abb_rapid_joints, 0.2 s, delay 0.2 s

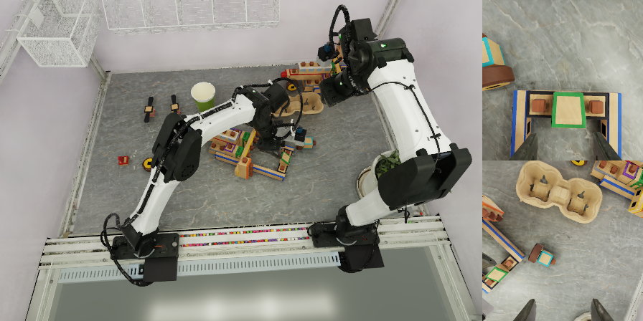R joints 7 86 95 -75 1 -15, 335 -264 265, 41 4 -91, 36 -93 11, 45. L joints -49 133 116 -58 26 59, 270 -132 86, -20 -45 -87, -92 38 2, 44. Camera -163 7 844, 47 -1 -88, -6 -100 -2
T_ROB_R: MoveAbsJ [7.4,86.2,95.3,-74.5,1.1,-15.1], vmax, fine, tool0;
T_ROB_R: g_MoveTo 45.2;
T_ROB_L: MoveAbsJ [-49.5,132.5,115.7,-58.5,26.4,59.2], vmax, fine, tool0;
T_ROB_L: g_MoveTo 43.8;

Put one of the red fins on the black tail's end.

T_ROB_R: g_MoveTo 45.4;
T_ROB_L: MoveAbsJ [-41.9,126.6,115.3,-65.3,24.2,56.8], vmax, fine, tool0;
T_ROB_L: g_MoveTo 54.2;
